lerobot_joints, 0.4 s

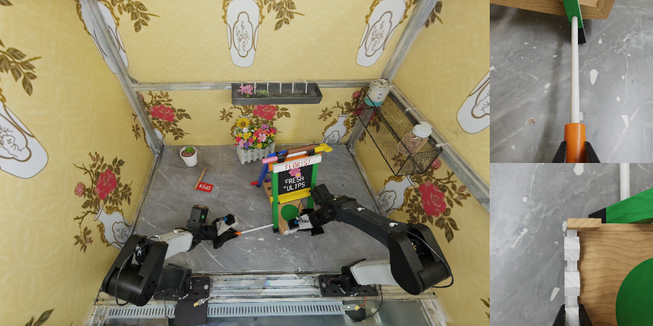R joints 19 78 41 -40 -26 -83, 199 -153 65, 2 48 -88, 96 23 14, 10. L joints -18 76 15 6 48 42, 187 115 53, 16 -83 -54, -97 -24 8, 16. Camera -140 64 889, 65 0 -76, -1 -100 -1
{"right_j1.pos": 18.7, "right_j2.pos": 77.7, "right_j3.pos": 40.5, "right_j4.pos": -40.4, "right_j5.pos": -26.0, "right_j6.pos": -83.2, "right_grip.pos": 11, "left_j1.pos": -18.0, "left_j2.pos": 75.5, "left_j3.pos": 15.4, "left_j4.pos": 6.0, "left_j5.pos": 48.0, "left_j6.pos": 41.5, "left_grip.pos": 17}

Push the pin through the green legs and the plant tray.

{"right_j1.pos": 18.7, "right_j2.pos": 77.7, "right_j3.pos": 40.5, "right_j4.pos": -40.4, "right_j5.pos": -26.0, "right_j6.pos": -83.2, "right_grip.pos": 9, "left_j1.pos": -21.8, "left_j2.pos": 77.2, "left_j3.pos": 15.4, "left_j4.pos": 11.2, "left_j5.pos": 45.1, "left_j6.pos": 36.9, "left_grip.pos": 0}
